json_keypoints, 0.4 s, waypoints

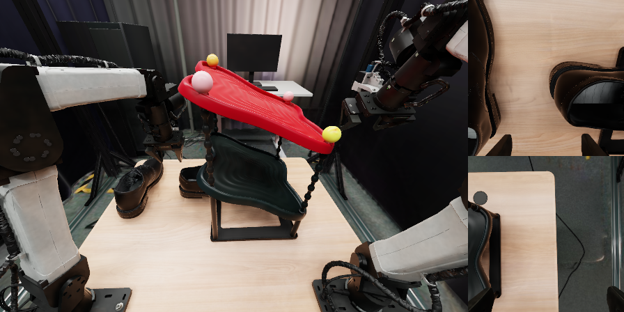R 280 -362 297, 46 -2 -89, -1 -100 2, 94. L 342 176 151, 9 -3 -100, 1 -100 3, 58. Camera -120 -8 487, 82 -4 -58, -4 -100 2
{"right": {"points": [224.6, -358.8, 403.4, 280.3, -304.6, 295.7, 279.5, -418.5, 298.1]}, "left": {"points": [330.9, 179.2, 270.2, 342.5, 136.6, 151.9, 341.5, 215.0, 149.6]}}

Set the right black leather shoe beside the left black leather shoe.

{"right": {"points": [224.5, -358.8, 403.5, 280.3, -304.5, 295.8, 279.4, -418.5, 298.3]}, "left": {"points": [329.4, 174.2, 275.5, 334.1, 135.0, 155.7, 344.7, 212.4, 156.2]}}
